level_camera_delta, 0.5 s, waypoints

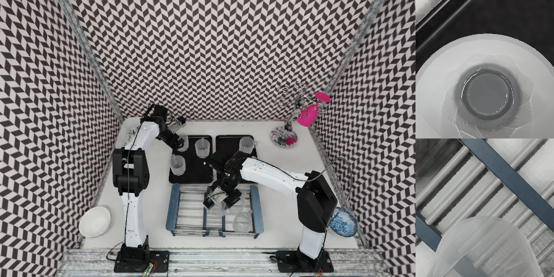R 48 787 309, -25 95 -21, -68 -2 73, 66. L -168 790 629, 29 90 33, 73 1 -68, 91. Camera 887, 0 78 63, 100 0 0

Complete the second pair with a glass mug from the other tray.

R510507509501500501459 L516520517500499501501
